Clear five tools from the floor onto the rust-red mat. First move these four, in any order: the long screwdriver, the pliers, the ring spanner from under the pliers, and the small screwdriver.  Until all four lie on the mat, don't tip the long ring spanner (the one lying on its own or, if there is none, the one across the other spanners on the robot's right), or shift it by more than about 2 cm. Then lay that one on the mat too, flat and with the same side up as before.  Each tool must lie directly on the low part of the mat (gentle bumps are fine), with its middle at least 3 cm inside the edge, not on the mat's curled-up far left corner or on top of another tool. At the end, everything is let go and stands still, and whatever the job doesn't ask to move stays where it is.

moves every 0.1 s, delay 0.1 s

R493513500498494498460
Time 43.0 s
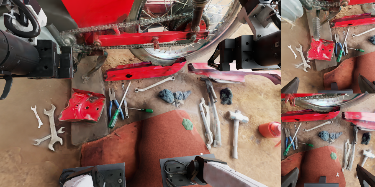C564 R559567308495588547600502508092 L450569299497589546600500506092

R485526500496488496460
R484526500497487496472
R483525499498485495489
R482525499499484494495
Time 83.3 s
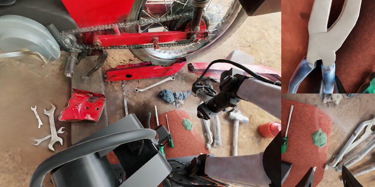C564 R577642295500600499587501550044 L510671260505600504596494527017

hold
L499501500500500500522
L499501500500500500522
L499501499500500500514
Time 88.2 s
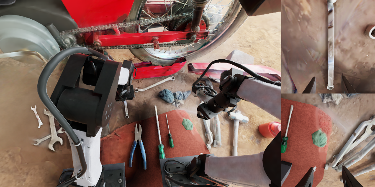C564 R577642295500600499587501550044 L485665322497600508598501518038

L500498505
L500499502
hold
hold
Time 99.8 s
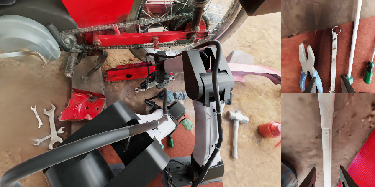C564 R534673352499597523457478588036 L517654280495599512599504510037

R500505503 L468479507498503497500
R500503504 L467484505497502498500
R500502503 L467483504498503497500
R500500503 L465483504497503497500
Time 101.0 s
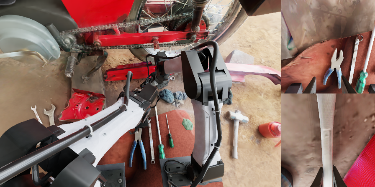C564 R534675353498597525457477587014 L498644284498600509600502508037

R500500498500500500495 L500497499
R500500498499500500495
R500492500499500500495
R499485502
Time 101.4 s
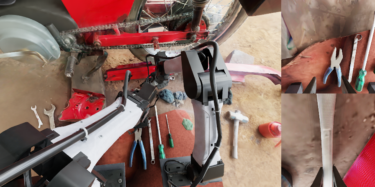C564 R534675353498597525457477587014 L498644284499600508600500508037

R499476501
R499470502
R499465502503501501490
R498462505505501501490
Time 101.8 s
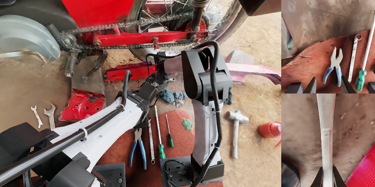C564 R534674350499598520456482588014 L498644284499600508600500508037

R498463505506501501490
R499467503505501501490
R499472500503501501490
R499473499
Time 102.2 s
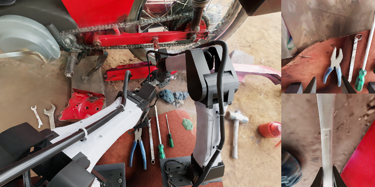C564 R534668351498598522456480588014 L498644284499600508600500508037

R499472500503501501490
R499471501504501501490
R499474503504501501490
R499477503504501501490
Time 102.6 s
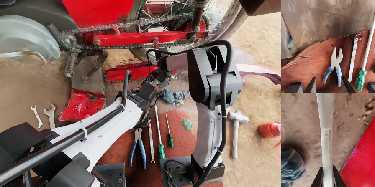C564 R534666350498598522456480588014 L498644284499600508600500508037

R499480502503501500490
R499480502503501500490
R499480503503501500490
R499480504504501501490
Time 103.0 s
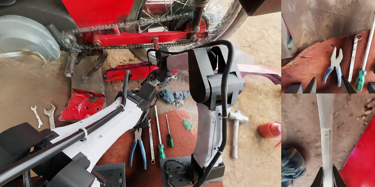C564 R534665349498598521456481588014 L498644284499600508600500508037

R499482504504500500490
R499489502
R499497500
R500502498
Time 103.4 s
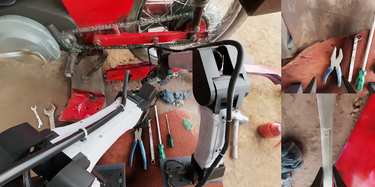C564 R534660351498597525456477587014 L498644284499600508600500508037

R501502499
R501502499
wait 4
R506500486500509500490
R510500472501517500490
R514497464502523500490
R515491467504526500490
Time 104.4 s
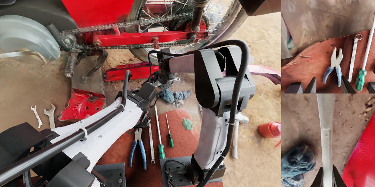C564 R536662343500597523464479591014 L498644284499600508600500508037

R514489468505528500490
R514491467505528500490
R513494465504529499490
R512495465504528499490
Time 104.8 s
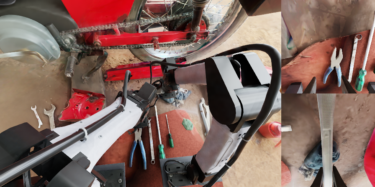C564 R543660328508597524493477597014 L498644284499600508600500508037

R512495465504529499490
R513495466505529499490
R514495466505529499490
R514495466505529499490
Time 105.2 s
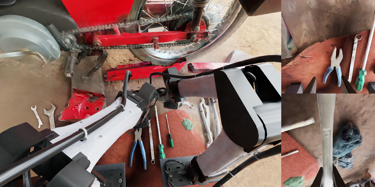C564 R547659314516596522521475595014 L498644284499600508600500508037

R514496465505529499490
R514496465505529499490
R515497463504529498490
R515497462504529498490
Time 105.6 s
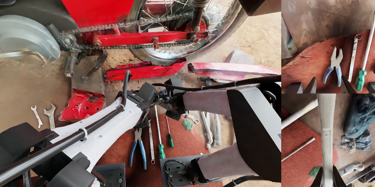C564 R552658301522596519546472584014 L498644284499600508600500508037

R515498462504528498490
R515498462504528498490
R515498462504528498490
R515498462504529498490
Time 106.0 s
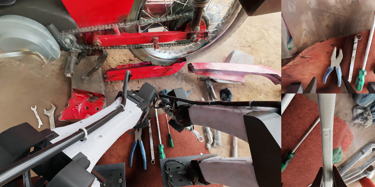C564 R557657287528595514568470567014 L498644284499600508600500508037

R515502463504529498490
R515506464504528498490
R511506475503520498490
R509512481502518498490
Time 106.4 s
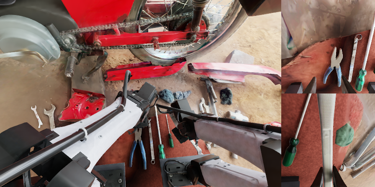C564 R560658276531595509582469549014 L498644284499600508600500508037

R508517486502517497490
R508520485500517497490
R508515485498512497490
R506513489498508497490
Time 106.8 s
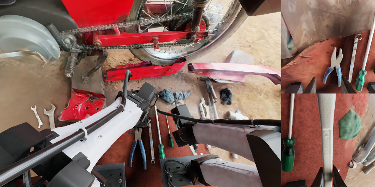C564 R561663272532595507588468534014 L498644284499600508600500508037

R505513494499504497490
R505514493498502497490
R505512491497501497490
R505510492497500497490
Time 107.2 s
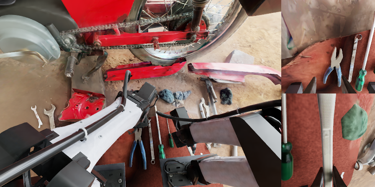C564 R561667271532595506590468529014 L498644284499600508600500508037

R505510493497500497490
R505510494497500497490
R505510492497500497490
R505508492497500497490
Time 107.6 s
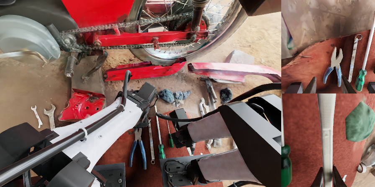C564 R561670271532595506590468529014 L498644284499600508600500508037

R505505493497500497490
R505503494497500497490
R505502495498500497490
R505502495498500497490
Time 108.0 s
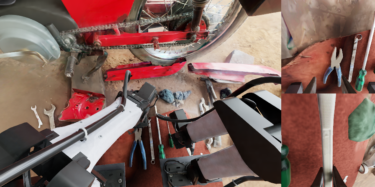C564 R562670270532595505590468529014 L498644284499600508600500508037

R505502496498500497490
R504502496
R502501498
hold
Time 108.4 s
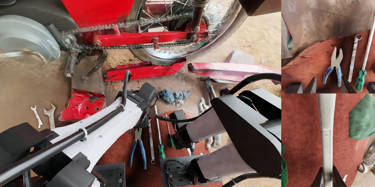C564 R563671269534594504589466530014 L498644284499600508600500508037

hold
hold
hold
R500500500501500497490
R500500500502500495490
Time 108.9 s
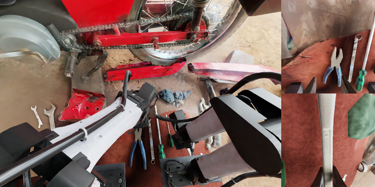C564 R563671269535593504589465530014 L498644284499600508600500508037

R500500501502500495540
R501499502502501497540
R501499502501501499532
R499500502501501500509
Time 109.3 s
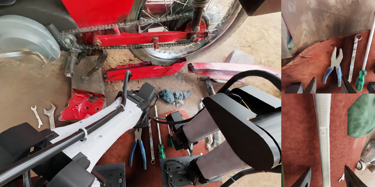C564 R563671269540592505587461529056 L498644284499600508600500508037

R498500502
R498500502
R498500502
R498500502
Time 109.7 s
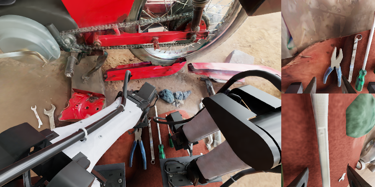C564 R563671269540592505587461528060 L498644284499600508600500508037

R497494511
R495487519
R493477527
R492470530505499502500
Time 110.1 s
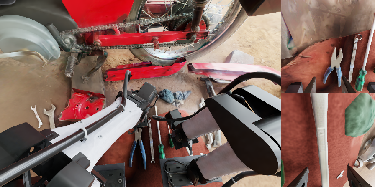C564 R563667271541591502587461530060 L498644284499600508600500508037

R496465528506502508500
R499463527506505514500
R504465529506506519500
R506468530506505522500
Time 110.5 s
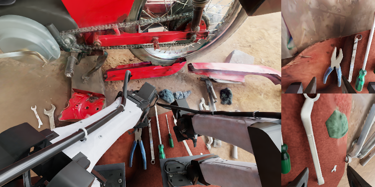C564 R563657277535593503591465522060 L498644284499600508600500508037

R511472529505503523500
R514474529506502523500
R511480526506499520500
R506485521506496516500
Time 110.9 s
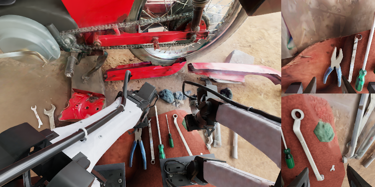C564 R570648284518598503598482509060 L498644284499600508600500508037

R501491515504495513500
R500493512503496511500
R501493511503498509500
R502493511504499508500
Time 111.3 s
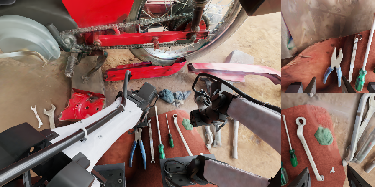C564 R572646287508600504599492509060 L498644284499600508600500508037

R503493511504499508500
R504493511503499508500
R502494510503499506500
R500495508503498505500
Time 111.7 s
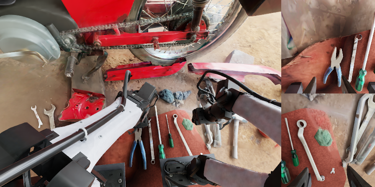C564 R574644289503600505600497507060 L498644284499600508600500508037

R498496506503498504500
R499496506503498503500
R499496506503499503500
R499496506503499503500
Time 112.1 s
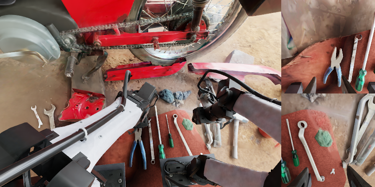C564 R574644289502600505600498508060 L498644284499600508600500508037

R499496505503499503500
R499497504
R499499502
hold
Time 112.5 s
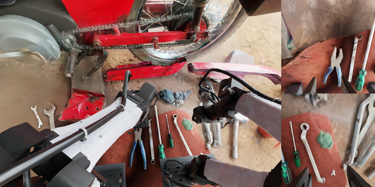C564 R574643290499600507600500509060 L498644284499600508600500508037

hold
hold
hold
hold
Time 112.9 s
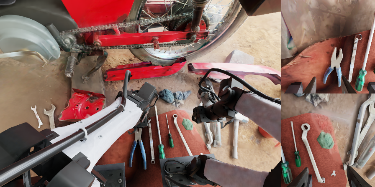C564 R574643290498600508600501509060 L498644284499600508600500508037

hold
hold
hold
hold
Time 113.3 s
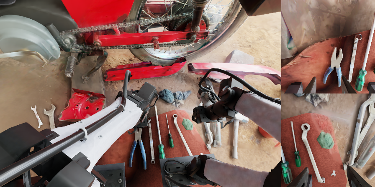C564 R574643290498600508600501509060 L498644284499600508600500508037

hold
hold
hold
hold
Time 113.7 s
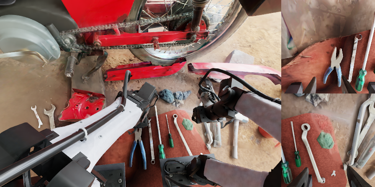C564 R574643290498600508600501509060 L498644284499600508600500508037

hold
hold
hold
hold
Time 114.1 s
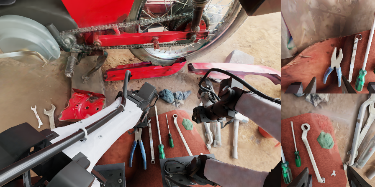C564 R574643290498600508600501509060 L498644284499600508600500508037

done
